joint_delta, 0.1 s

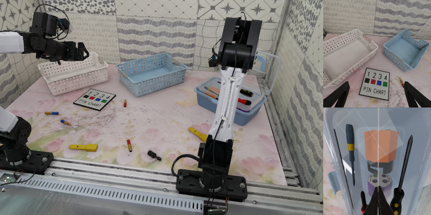R joints -11 120 105 -72 -5 -67, 410 -372 105, 4 8 -100, 82 -57 -1, 2. L joints -13 64 49 -16 -3 -10, 359 236 229, 84 -14 -53, -8 -99 14, 94. Camera -486 -237 638, 80 13 -59, 16 -99 0

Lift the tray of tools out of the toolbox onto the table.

R505488543446500510498
